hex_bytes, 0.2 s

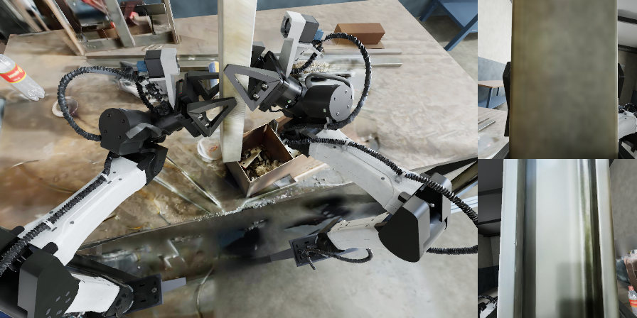R -4 240 299, -83 -56 -2, -15 19 97, 72. L -8 298 288, 89 -42 20, 12 -19 -97, 73. Camera 751, 4 89 45, 100 -4 0

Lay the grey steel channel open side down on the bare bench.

7F98007FD8067EF7FAAAD7EF7FC8068037FE840A85
